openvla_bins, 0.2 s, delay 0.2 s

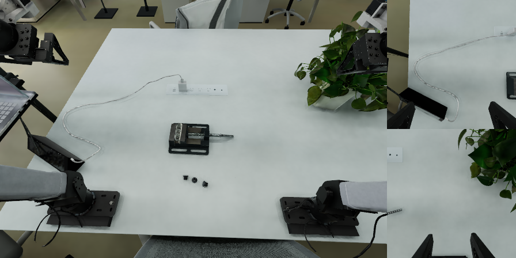R 389 -144 406, 2 14 99, 100 2 -2, 47. L -374 -173 417, 2 9 100, 100 3 -2, 95. Camera 563, -1 -56 -83

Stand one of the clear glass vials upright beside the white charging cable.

108 134 135 122 129 130 102 128 128 128 128 128 128 255
